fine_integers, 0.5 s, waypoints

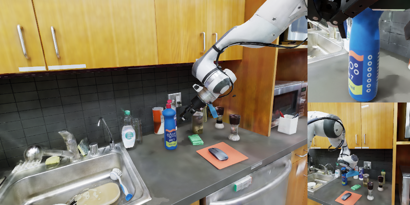R 647 150 167, 44 60 -67, 79 -61 -2, 87. Camera -21 575 441, 90 -38 -21, -40 -91 -8
64726,15042,16690,-23084,-11304,-10212,8680

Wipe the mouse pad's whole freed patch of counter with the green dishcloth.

63636,11478,14829,-28586,-8200,-5646,8642
